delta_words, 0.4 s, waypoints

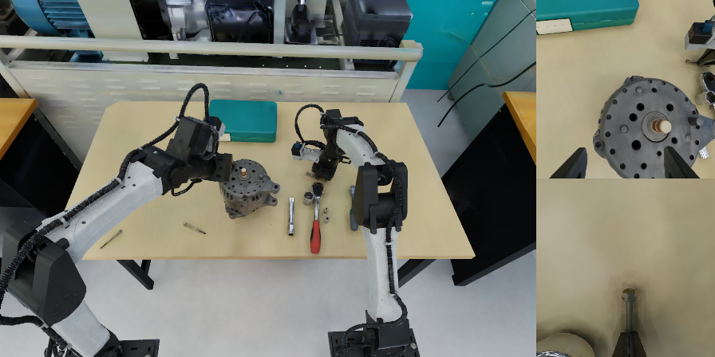R 179 828 587, -17 98 7, 40 0 92, 3. L -105 646 488, 34 74 58, 93 -19 -30, 56. Camera 844, 2 82 57, 100 -2 0

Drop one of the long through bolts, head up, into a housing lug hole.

R left 60 up 120 near 30 tipaway 13 ccw 1 tipleft 25 close 3 L right 0 tipaway 0 close 3
